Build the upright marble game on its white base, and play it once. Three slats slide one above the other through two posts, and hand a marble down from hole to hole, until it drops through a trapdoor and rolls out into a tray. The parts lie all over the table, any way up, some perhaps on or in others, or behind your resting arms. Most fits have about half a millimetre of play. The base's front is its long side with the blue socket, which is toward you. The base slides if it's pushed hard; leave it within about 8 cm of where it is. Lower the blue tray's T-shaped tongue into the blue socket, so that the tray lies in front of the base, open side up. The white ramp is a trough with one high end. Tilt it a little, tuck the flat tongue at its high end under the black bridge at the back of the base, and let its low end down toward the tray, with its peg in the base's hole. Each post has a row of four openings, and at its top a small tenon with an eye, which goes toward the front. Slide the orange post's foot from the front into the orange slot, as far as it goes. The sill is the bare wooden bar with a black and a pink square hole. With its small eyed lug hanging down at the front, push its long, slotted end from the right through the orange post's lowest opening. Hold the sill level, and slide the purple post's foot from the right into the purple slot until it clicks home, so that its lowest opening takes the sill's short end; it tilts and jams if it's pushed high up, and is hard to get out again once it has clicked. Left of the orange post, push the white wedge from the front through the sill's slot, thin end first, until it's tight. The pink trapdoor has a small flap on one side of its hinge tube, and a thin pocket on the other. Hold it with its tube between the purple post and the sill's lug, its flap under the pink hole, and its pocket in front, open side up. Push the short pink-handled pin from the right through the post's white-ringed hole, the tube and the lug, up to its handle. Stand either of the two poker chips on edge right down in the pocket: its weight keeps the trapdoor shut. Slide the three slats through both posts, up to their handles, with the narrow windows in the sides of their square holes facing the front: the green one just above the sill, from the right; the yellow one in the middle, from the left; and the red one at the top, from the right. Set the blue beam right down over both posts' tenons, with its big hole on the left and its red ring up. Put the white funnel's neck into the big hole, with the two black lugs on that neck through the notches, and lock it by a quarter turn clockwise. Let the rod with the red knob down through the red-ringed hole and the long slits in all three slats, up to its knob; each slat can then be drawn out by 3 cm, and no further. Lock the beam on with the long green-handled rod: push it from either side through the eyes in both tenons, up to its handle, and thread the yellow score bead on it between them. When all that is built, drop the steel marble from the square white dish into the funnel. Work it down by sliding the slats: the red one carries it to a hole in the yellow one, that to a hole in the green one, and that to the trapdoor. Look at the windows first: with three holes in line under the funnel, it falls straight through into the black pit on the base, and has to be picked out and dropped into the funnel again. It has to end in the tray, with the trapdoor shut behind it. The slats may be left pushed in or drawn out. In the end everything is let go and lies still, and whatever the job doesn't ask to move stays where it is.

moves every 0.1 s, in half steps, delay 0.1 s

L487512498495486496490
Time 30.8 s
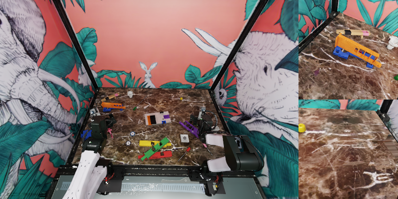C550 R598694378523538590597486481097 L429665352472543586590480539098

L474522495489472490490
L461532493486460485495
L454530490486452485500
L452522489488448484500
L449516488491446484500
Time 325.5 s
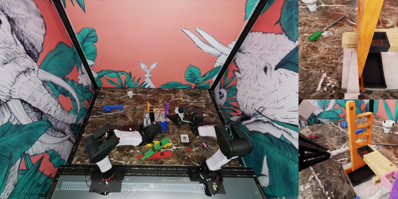C550 R535683363407516532534509594000 L498695363493547588600499508015

hold
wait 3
L500502504
L501500506
L501500506502498499490
L502500508
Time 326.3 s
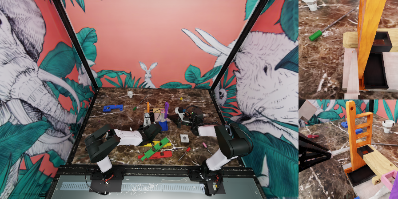C550 R535683363407516532534509594000 L497696363492547588600500509015

L501500509
L501496509502498499490
L502494511
L503494510501498497490
L501498506
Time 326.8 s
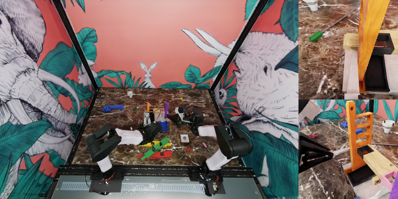C550 R535683363407516532534509594000 L497696365491547588599500510015

L502498503
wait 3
L499502505497504499490
L495500512496506498490
L496498514495508499490
L501498513496510498490
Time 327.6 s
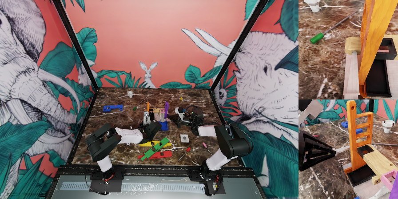C550 R535683363407516532534509594000 L497695367491547588599499511015

L500500500500500500490
L500500500
hold
hold
hold
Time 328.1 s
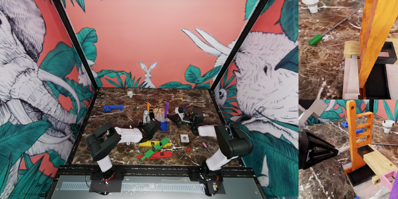C550 R535683363407516532534509594000 L497695368491547588599498511015

hold
L496500498498502501490
L496500498498504501490
L498498497497508502490
L500498496496512500490
L500498500496510500490
L499498505497510499490
L500498507497508499490
L500500512497508499490
L501500513497506499490
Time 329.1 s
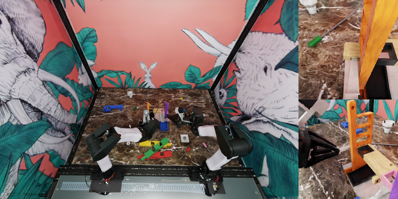C550 R535683363407516532534509594000 L496695369493548587600500509015

L500500516497506499490
L501500518
L502500520
L502500520
L502500515
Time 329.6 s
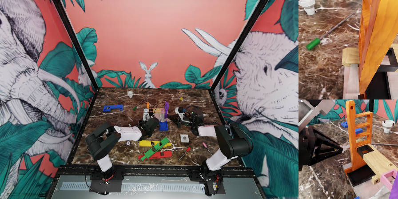C550 R535683363407516532534509594000 L496695372494549587600500507015

L501500509
L501500506
L501500506
L501500506
L501500506
L501500506
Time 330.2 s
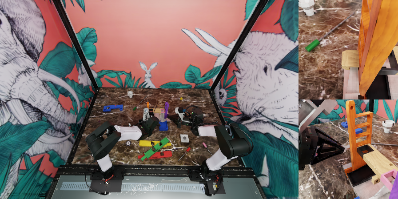C550 R535683363407516532534509594000 L496695372494549587600500507015

L500500504
hold
hold
hold
hold
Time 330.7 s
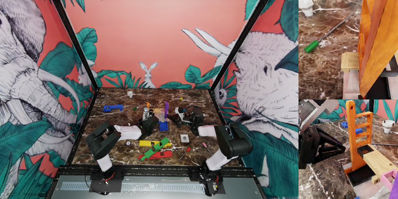C550 R535683363407516532534509594000 L496695373495549587600500506015

L502502499501500497514
L502500499501500497508
L502502499501500497505
L502502496
L502502496
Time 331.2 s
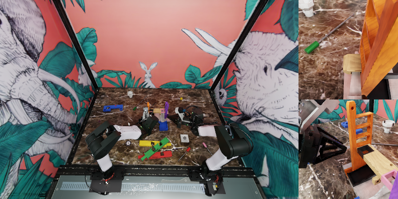C550 R535683363407516532534509594000 L496695373495549587600499507023

L502504496
L502504496
L503504494
L503504494
L503504494
L503504494
L503504494
L503504494
L501504495
L501504497
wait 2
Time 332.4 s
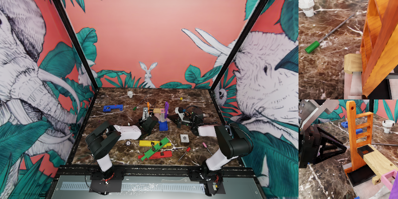C550 R535683363407516532534509594000 L496695373495549587600499507023

hold
L503502489
L502502480
L502500476
L502494483
L498490485
L495490484
L493492481504496502500
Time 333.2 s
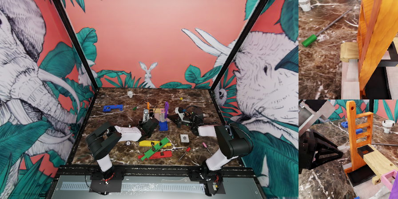C550 R535683363407516532534509594000 L497697370496550586600499505023

L494490482504496502500
L493486488505496501477
L491484493505496501477
L489482497504496500493
L493480500504496500500
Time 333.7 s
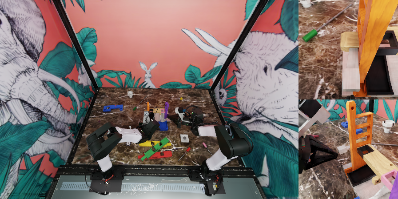C550 R535683363407516532534509594000 L497699367495551586600500505000

L495480499504496500500
L495480499
L495480499
L495480499
L495480499
L495480499
L496482500
L497490499
hold
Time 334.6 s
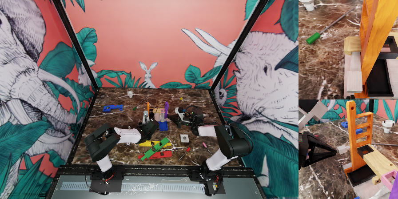C550 R535683363407516532534509594000 L496697367494549587600500507000

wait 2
L501498506
L503498512
L502498515
L503498521
L505498525
L506500526
L508504525
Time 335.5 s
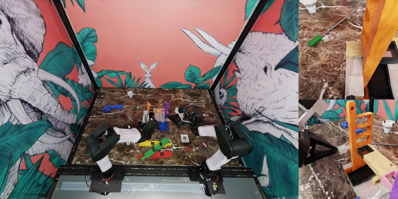C550 R535683363407516532534509594000 L495695369493548588600499508000

L511508526497504499500
L511510526
L510510522497506499500
L510512517497506499500
L510514513
